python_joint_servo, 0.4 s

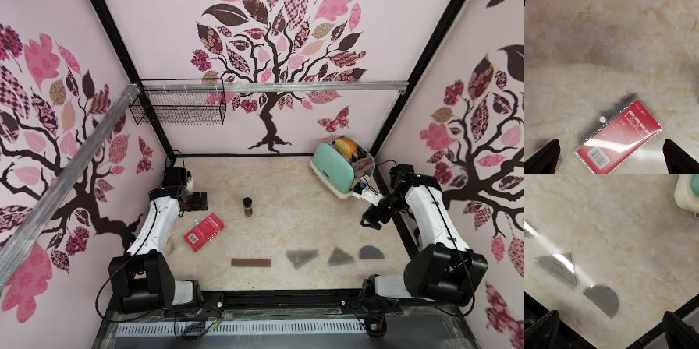R joints -16 80 72 -77 -12 -58, 250 -338 184, 16 17 -97, 70 -72 -1, 91. L joints 6 79 63 -48 2 1, 327 337 165, 45 4 -89, 8 -100 0, 92. Camera -129 64 881, 64 -1 -76, -2 -100 -1
right.servo_j([-0.286, 1.392, 1.261, -1.342, -0.215, -1.020])
right.gripper.move(0.091)
left.servo_j([0.098, 1.379, 1.097, -0.830, 0.034, 0.020])
left.gripper.move(0.092)

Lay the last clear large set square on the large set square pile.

right.servo_j([-0.298, 1.384, 1.284, -1.361, -0.226, -1.037])
right.gripper.move(0.092)
